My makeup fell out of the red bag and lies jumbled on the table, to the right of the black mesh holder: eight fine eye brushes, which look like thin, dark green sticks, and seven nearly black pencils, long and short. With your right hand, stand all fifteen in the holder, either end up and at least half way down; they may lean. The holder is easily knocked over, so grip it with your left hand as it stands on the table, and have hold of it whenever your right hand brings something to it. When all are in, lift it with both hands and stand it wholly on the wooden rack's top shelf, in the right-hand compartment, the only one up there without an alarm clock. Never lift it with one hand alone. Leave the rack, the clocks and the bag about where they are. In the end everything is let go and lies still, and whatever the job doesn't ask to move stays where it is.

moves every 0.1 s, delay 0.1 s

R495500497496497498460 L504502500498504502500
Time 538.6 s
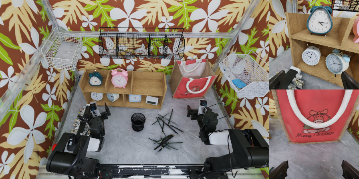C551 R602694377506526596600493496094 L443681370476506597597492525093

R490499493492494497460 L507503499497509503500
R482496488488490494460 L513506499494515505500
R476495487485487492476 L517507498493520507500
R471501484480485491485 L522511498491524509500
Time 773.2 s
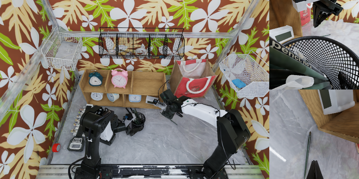C551 R555703370500592538552467579000 L509707353592519535536499407083

R501492499
R500492500
R500492501
R499493502
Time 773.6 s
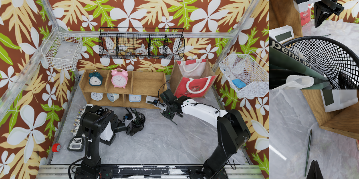C551 R555703369501593537551468580000 L509707353592519535536499407083

R499495502
R500498501
hold
hold
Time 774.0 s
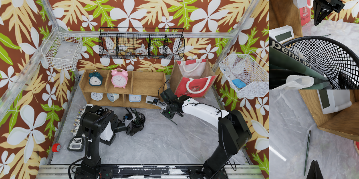C551 R555701369500593538552467579000 L509707353592519535536499407083

hold
R502503499499499501528
R503506498498497501528
R504508497496496501519
R505511496495495501500
R506513495494494501500
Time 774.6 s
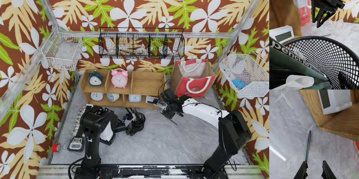C551 R555701369500593538551468580028 L509707353592519535536499407083

R507516494493494501500
R507518492493493501500
R506519491492493501500
R504517492493494501500
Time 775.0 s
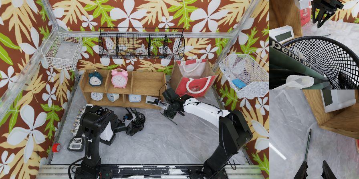C551 R556703369497594534548471583028 L509707353592519535536499407083

R504516494494494502500
R504518493493494501500
R506521492492493501500
R506522492492493501500
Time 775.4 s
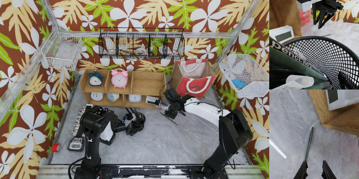C551 R557704369495595532545474585028 L509707353592519535536499407083

R506524490491493501500
R506525490490493501500
R505525490490493501500
R505526490490493501500
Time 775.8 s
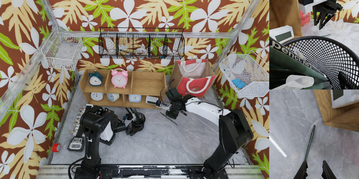C551 R559705368493596529542477588028 L509707353592519535536499407083

R504523490491494501500
R503524490492495501500
R503526490493496500500
R503528490493497500500
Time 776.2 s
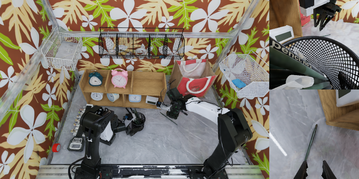C551 R559707368491596526539480590028 L509707353592519535536499407083

R502528492494497500500
R502527493495498500500
R502526494495498501500
R502526494495498501500
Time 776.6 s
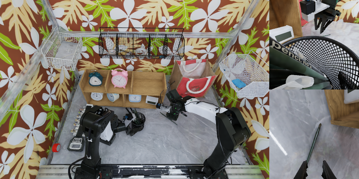C551 R559711367491597524538481590028 L509707353592519535536499407083

R502526494495498501500
R502525494495498500500
R502526493495498500500
R502526493495498500500
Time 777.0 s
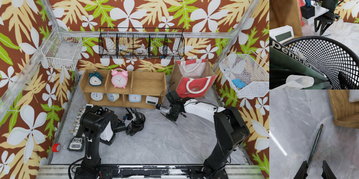C551 R559713368491597524538481590028 L509707353592519535536499407083

R502527492495498500500
R502527493495498500500
R502526493495498500500
R502526493495498500500
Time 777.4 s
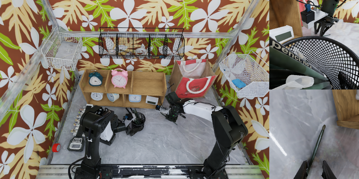C551 R559716368491597524538481590028 L509707353592519535536499407083

R503526492495498500500
R503526492495498500500
R500500500500500500500
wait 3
R501502500500500500482
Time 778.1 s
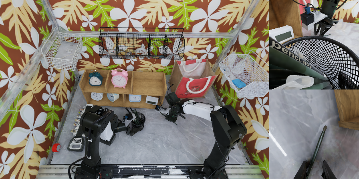C551 R559717368491597524538481590028 L509707353592519535536499407083

R501503500500500500482
R501503500500500500489
R501503500
R501503500
